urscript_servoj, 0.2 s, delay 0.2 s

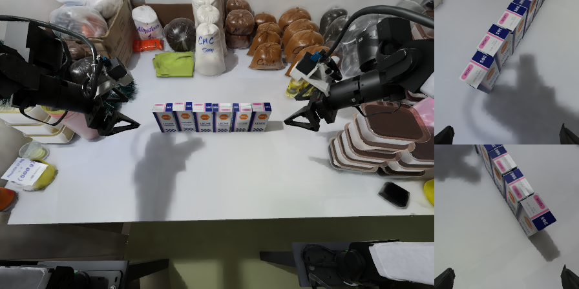R joints 3 89 76 -52 -34 -49, 356 -229 209, 35 57 -74, 84 -54 -1, 91. L joints -2 96 82 -53 35 52, 377 197 205, 29 -59 -75, -90 -43 -1, 91. Camera 55 -7 563, 50 -4 -86, -7 -100 0
servoj([0.0565, 1.5456, 1.3230, -0.9103, -0.5962, -0.8521]) # right
rq_move(3) # right
servoj([-0.0294, 1.6681, 1.4391, -0.9193, 0.6126, 0.9127]) # left
rq_move(2) # left

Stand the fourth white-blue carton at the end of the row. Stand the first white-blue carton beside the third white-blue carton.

halt
